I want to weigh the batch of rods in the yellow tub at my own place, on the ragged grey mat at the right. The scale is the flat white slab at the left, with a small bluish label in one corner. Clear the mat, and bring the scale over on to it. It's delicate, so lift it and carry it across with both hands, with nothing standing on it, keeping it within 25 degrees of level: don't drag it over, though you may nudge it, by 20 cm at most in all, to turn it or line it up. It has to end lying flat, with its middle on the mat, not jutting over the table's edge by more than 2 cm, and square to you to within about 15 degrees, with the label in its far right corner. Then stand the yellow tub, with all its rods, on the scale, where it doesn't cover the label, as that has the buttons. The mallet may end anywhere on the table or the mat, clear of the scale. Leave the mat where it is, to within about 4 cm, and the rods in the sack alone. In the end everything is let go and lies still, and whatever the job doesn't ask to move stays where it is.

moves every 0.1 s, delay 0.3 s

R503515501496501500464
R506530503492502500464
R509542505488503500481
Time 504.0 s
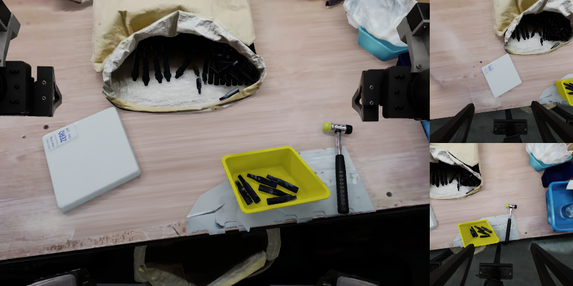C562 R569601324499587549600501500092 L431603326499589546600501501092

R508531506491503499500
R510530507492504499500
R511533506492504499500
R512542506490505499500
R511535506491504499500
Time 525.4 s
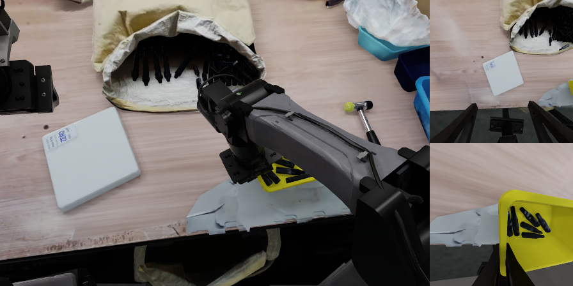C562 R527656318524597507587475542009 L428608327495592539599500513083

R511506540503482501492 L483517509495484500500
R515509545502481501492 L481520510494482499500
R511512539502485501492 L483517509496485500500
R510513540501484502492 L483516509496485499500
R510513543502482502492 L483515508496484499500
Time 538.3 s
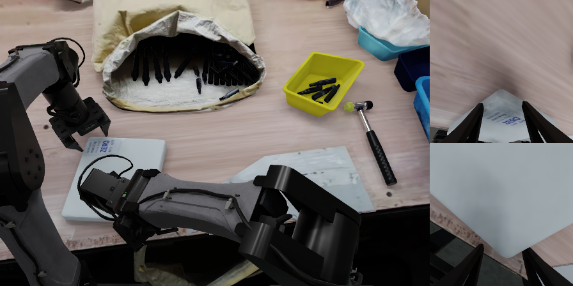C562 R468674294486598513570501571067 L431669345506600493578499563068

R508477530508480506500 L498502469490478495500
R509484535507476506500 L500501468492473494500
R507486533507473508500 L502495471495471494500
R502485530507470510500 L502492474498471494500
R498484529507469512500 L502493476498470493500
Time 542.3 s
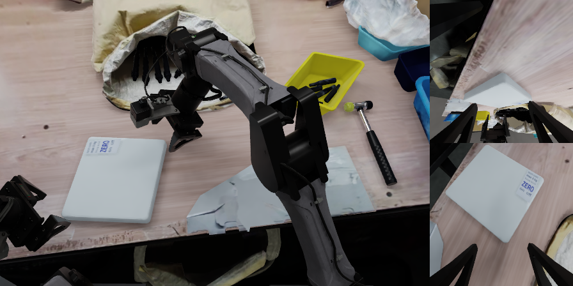C562 R474660341450581471449500586083 L423660297529591530428500569083

hold
hold
hold
R501515502 L501514498499499500500
R502528504499499500500 L502526497499498500500
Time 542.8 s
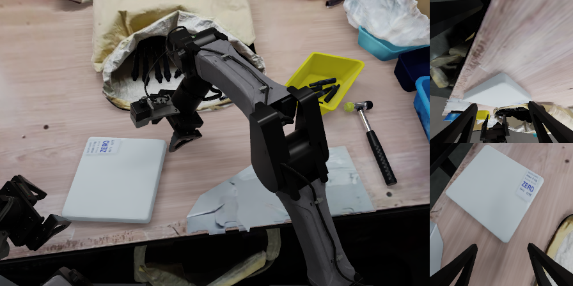C562 R474660341450581471449500586083 L423660298529591531428500569083

R501531505 L502528497
R499533509 L499526501
R498534509503499502500 L494522505502499503500
R497527508503499502500 L495517504502499503500
R496524509504499502500 L496514504
R496521509504499502500 L496511504
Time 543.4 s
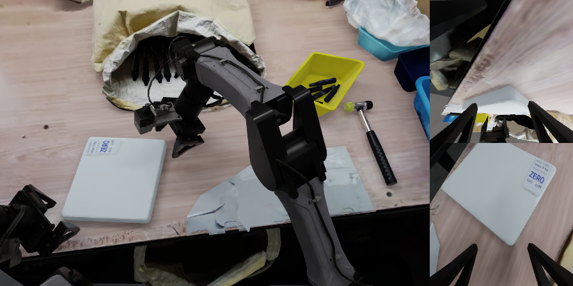C562 R476667340452581468449504586083 L425669296531591529427503568083

R495520507503499502500 L498510504
R495518506503499502500 L500508504
R493515503503499502500 L503504506
R491512500503499502500 L505502507
R491509501503499502500 L506501505
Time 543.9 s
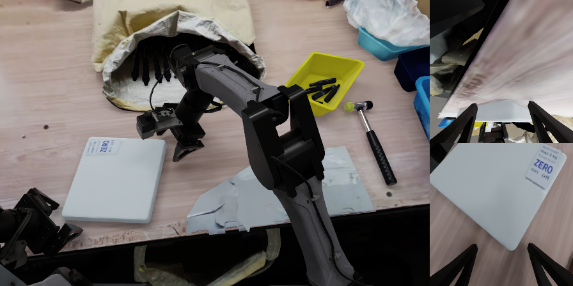C562 R475672340451581468449503586083 L424674297529591530426502567083

R489505501503499502495 L506501504499500500495
R488504499503499501495 L507500503499500500495
R488503498 L507500503
R488502497502499501495 L506499502499500501495
R489501497502500501495 L505498502499500501495
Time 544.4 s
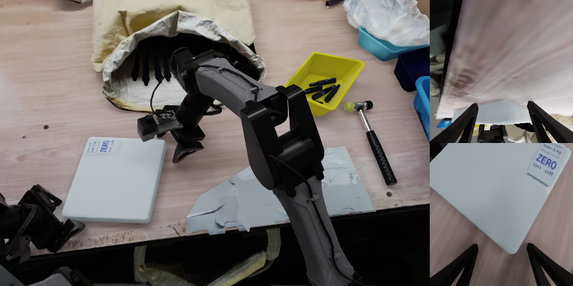C562 R475674340450581468449502586079 L425675299529590531426501567080

R490501499502500501495 L504498501500500501495
R491501499502500500495 L502499500500500502495
R492501499502500500495 L501499499500500502495
R492501499503500500495 L501499499500501502495
R493501500503499500495 L501499499500501502495
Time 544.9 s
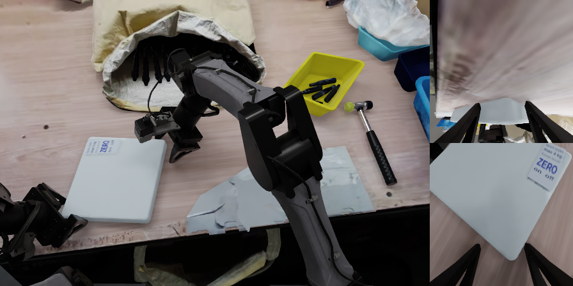C562 R473674339450581468449502586071 L427675300530590531426502567072

R494501500503500500495 L501499500500501502495
R494501499502499500495 L500499500500501502495
R496501500502500500495 L500499500500501501495
R498501499501499499495 L500499500500500500495
R499500498501499499495 L501499500500500500495
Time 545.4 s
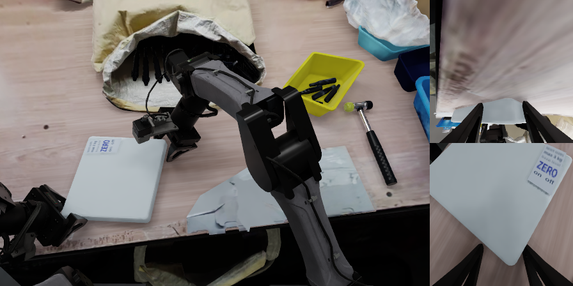C562 R472675339450581469449501586062 L427675300529590531426501567064

R500500498500499499495 L501499500500500500495
R500500497500499499495 L501499501500501499495
R499500497500499500495 L502499501500501499495
R499500497500499500495 L502499501501501499495
R499500497499499500495 L502499501501501498495
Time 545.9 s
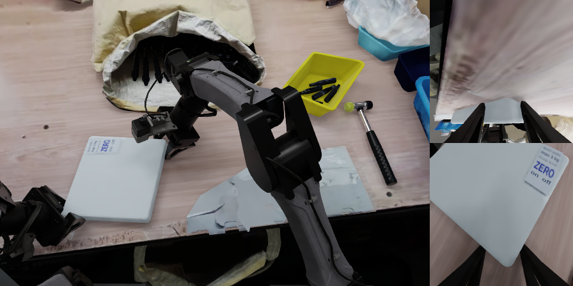C562 R472675340450581471450500586055 L427674300527591530426500567058

R498500496499499501495 L503499501501501498508
R498500496499499501508 L503499502
R498500496 L503499502
R497500496 L503499502
R497500496 L503499502
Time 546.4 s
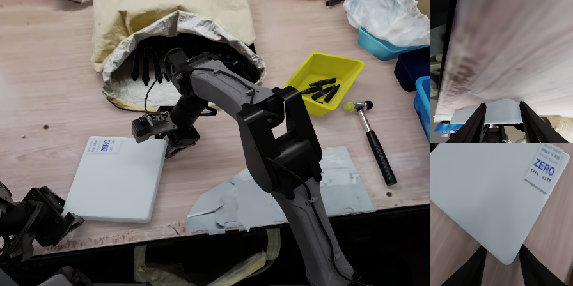C562 R472675340451582472450500587051 L426675300527592530425500567055

R496498494497498503507 L504498503503501496507
R495496492495498505500 L506496504505501494500
R495492490494499506500 L509493506506502493500
R494489488493499508500 L513490508506502492500
R496483486493500509500 L516484509506503491500
R498477485492502510500 L519479511507504490500
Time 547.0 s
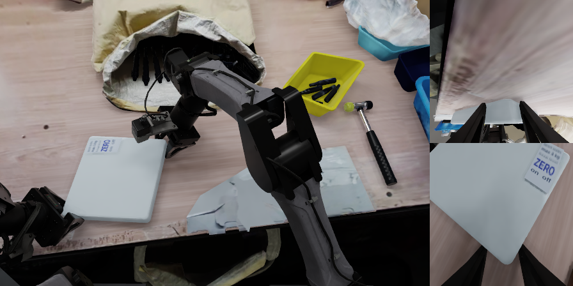C562 R472675341451582472450500587051 L426675300527591531426500567055

R502471485492504510500 L524472513507506489500
R504464486492506511500 L527466517508507489500
R508458486494509512500 L531462521509510489500
R510452487496511514500 L533460524510511489500
R512448487498513516500 L537462528511513488500
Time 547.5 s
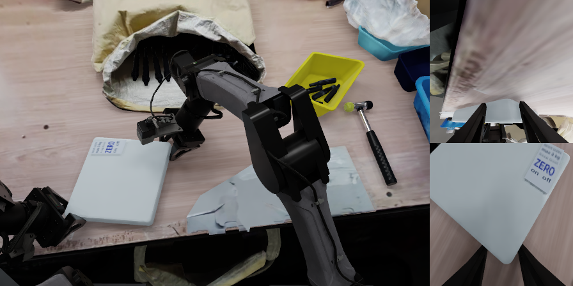C562 R476674338450582471452502588050 L429673299531591527428503570054

R513447489499514517500 L540465530511513487500
R513450489500514518500 L543468533512514486500
R512453489500514519500 L545470534511514486500
R511457489500514520500 L546473536511515485500
R509460490501513520500 L547476538512515485500
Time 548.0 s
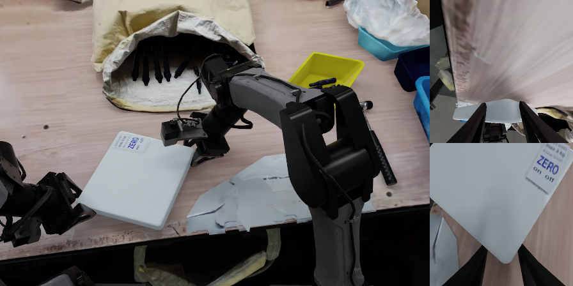C562 R491670333447582478468505595050 L437666303537591521443504582054

R508462491502513520500 L548478537511515485500
R508463493504513520500 L550478537511515485500
R508463495505513520500 L552478537511515485500
R507463498507512520500 L553478537510515484500
R507463500508512520500 L555478536509515484500
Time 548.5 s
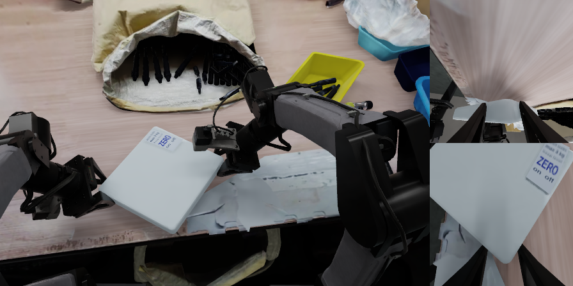C562 R507667326444582489490506599049 L448665309542590511463506593054

R507464500508512520500 L557478535509515484500
R507465501509512520500 L559478533508515483500
R507465501509512520500 L560478530507516483500
R507466501509511519500 L561479529505516483500
R508467501509511519500 L563478527504516482500
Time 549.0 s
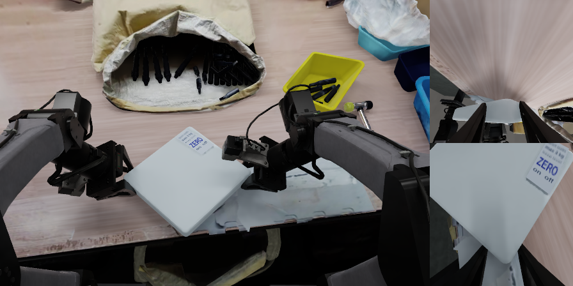C562 R522666318444583502512506599049 L460665315543590501484507599054

R508468500509511518500 L565478525504516482500
R508469498509511518507 L566478521502516482500
R507470499509511517500 L566478517500516483500
R507470498509511517500 L568479514499517483500
R507471498509511517500 L568480510497517483500
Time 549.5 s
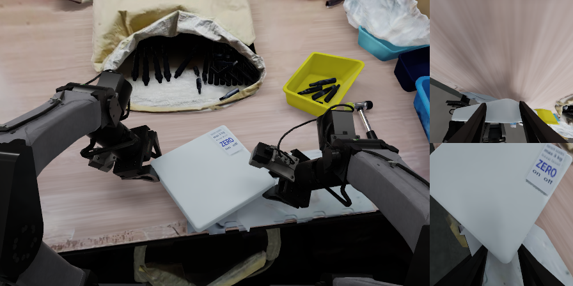C562 R534665313446582516533504594049 L474665324543590492506506600054

R507472497509511517500 L569480506496517484500
R507472498510511516500 L570480503494517484500
R507472499511511516500 L569480500494517485500
R506472500512510515500 L569480497492517486500
R506472501512510515500 L568481493491517486507
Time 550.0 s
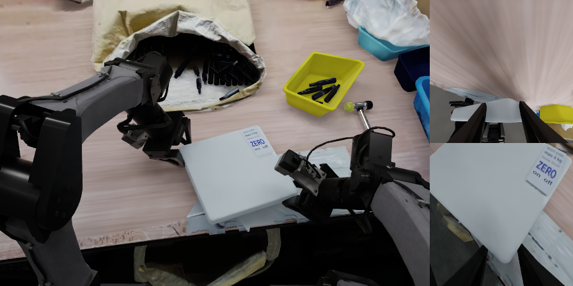C562 R546665308451582529553502585049 L489665332541590484527505596054

R505473502512510515500 L567482490490517487500
R506473502513510514500 L567483485488517489500
R503474506514508513500 L560484483489515489500
R501476510516506512500 L554486481489512490500
R496484513514502510500 L538494483492507491500
